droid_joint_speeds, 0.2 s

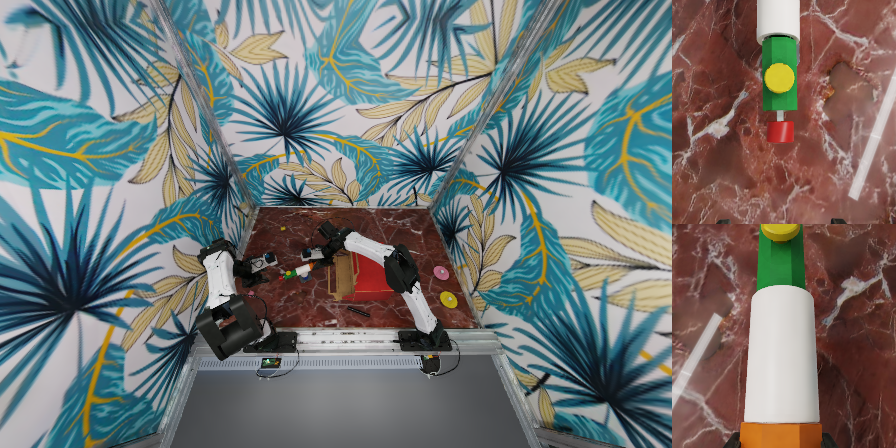R joints 47 132 111 -46 -38 -57, 286 153 99, -25 65 -71, 93 37 1, 33. L joints 32 77 64 -82 30 101, 210 332 167, 19 -45 -87, -92 -38 0, 45. Camera -105 62 890, 63 -2 -78, -1 -100 2

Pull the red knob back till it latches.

[0.00, 0.01, 0.02, -0.01, 0.00, 0.01, 1.00, -0.01, 0.00, 0.03, 0.00, 0.00, -0.01, 0.53]
